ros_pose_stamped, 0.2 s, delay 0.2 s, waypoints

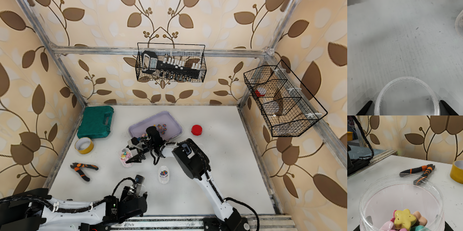R 305 178 76, -43 90 -8, 90 43 0, 65. L 146 98 16, 62 -21 -76, -35 -94 -2, 67. Camera -61 -50 850, 64 -3 -77, -1 -100 2
right_pose: {position: {x: 0.3053, y: 0.1778, z: 0.0758}, orientation: {x: -0.393, y: -0.620, z: -0.361, w: 0.575}}
right_gripper: {position: 0.0651}
left_pose: {position: {x: 0.1459, y: 0.0977, z: 0.0162}, orientation: {x: 0.923, y: -0.168, z: 0.343, w: 0.051}}
left_gripper: {position: 0.0668}

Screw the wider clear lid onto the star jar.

right_pose: {position: {x: 0.3056, y: 0.1781, z: 0.0760}, orientation: {x: -0.395, y: -0.620, z: -0.359, w: 0.575}}
right_gripper: {position: 0.0485}
left_pose: {position: {x: 0.1649, y: 0.1471, z: 0.0683}, orientation: {x: 0.926, y: -0.227, z: 0.300, w: 0.022}}
left_gripper: {position: 0.0485}
